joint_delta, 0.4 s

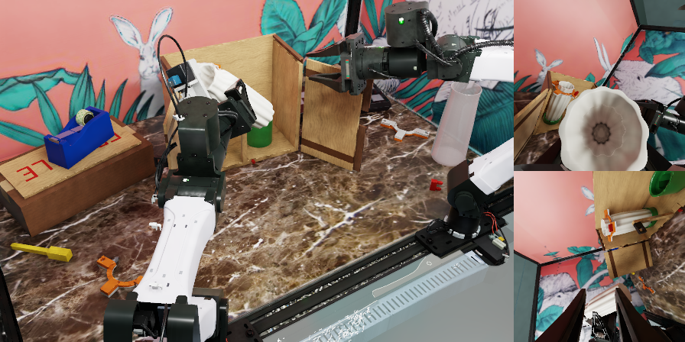R joints 46 53 53 -13 8 103, 257 -83 330, 79 57 -23, -29 1 -96, 42. L joints -36 35 32 10 3 -31, 233 121 340, 77 -63 11, -59 -63 50, 62. Camera -474 480 797, 67 -40 -62, -51 -86 0

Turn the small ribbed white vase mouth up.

R312555613313329386501 L483478456458550586481
